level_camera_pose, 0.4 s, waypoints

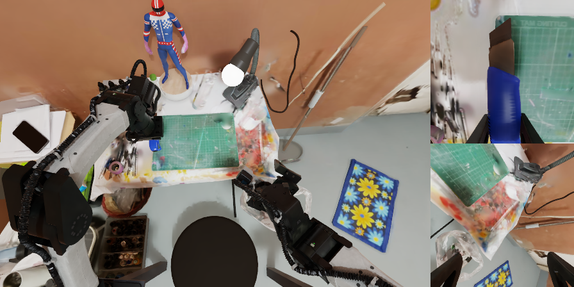R 143 583 162, -6 59 81, 53 -67 53, 93. L -207 646 318, 0 98 18, 100 -2 8, 33. Camera 712, 0 91 41, 100 0 0
R536646290494559581553433553093 L448661330500598518600498508033

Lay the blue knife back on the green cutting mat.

R536646290494559581553433553094 L477660327500598521600499505018
